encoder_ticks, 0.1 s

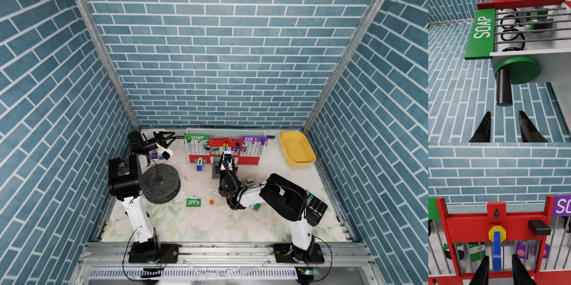R joints 54 119 54 75 57 -9, 389 -7 187, 99 -5 10, -6 -100 0, 26. L joints 15 122 70 54 76 89, 497 264 202, 47 -88 1, 4 1 -100, 32. Camera -126 60 893, 64 -1 -77, 0 -100 1
2661,3399,2662,2904,2695,1947,26,2218,3432,2847,2663,2917,3066,32

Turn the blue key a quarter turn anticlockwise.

2648,3405,2677,2890,2671,1953,26,2218,3432,2847,2663,2917,3066,32
